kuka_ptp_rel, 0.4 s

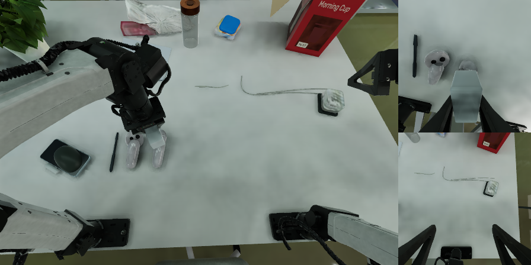R joints -12 76 99 -83 -5 -11, 278 -351 317, 51 -1 -86, 1 -100 2, 94. L joints -31 103 85 -73 0 -54, 282 141 119, 0 0 -100, 40 -92 0, 40. Camera 67 10 559, 40 -3 -91, -3 -100 1

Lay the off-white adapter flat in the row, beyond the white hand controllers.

L: PTP_REL {A1 -6.65, A2 5.93, A3 7.73, A4 -2.02, A5 -0.08, A6 -0.95}
L: GRIP(24.1)
